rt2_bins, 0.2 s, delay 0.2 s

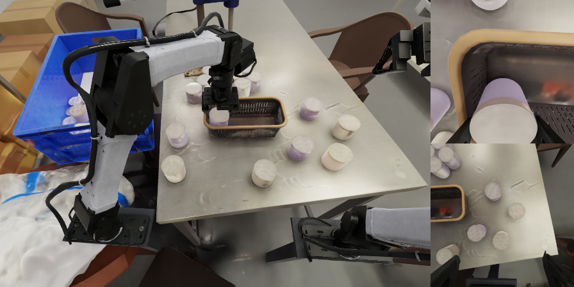R 274 -344 313, 47 1 -88, 0 -100 -1, 92. L 351 27 85, 8 6 -100, 12 -99 -5, 66. Camera -80 -1 562, 55 6 -83, 6 -100 -3

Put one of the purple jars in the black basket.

0 128 128 128 128 128 128 0 127 129 119 128 127 128 101
